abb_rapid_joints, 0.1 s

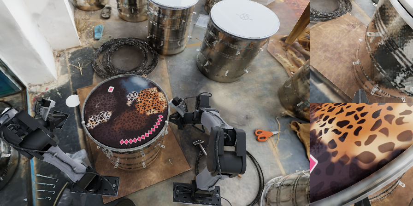R joints 1 95 52 -28 -55 -48, 317 -82 410, 17 83 -53, 88 -37 -29, 0. L joints 60 113 77 -68 56 89, 273 439 409, 65 -53 -55, -46 -85 27, 0. Camera -108 -26 1221, 53 2 -85, 8 -100 3
T_ROB_R: MoveAbsJ [0.5,95.0,52.4,-28.1,-55.4,-48.2], vmax, fine, tool0;
T_ROB_R: g_MoveTo 0.0;
T_ROB_L: MoveAbsJ [60.5,113.5,77.4,-67.8,56.4,88.9], vmax, fine, tool0;
T_ROB_L: g_MoveTo 0.0;

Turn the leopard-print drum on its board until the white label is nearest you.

T_ROB_R: MoveAbsJ [5.3,91.7,53.7,-23.7,-59.8,-42.3], vmax, fine, tool0;
T_ROB_L: MoveAbsJ [58.4,114.8,80.6,-65.9,57.3,85.2], vmax, fine, tool0;
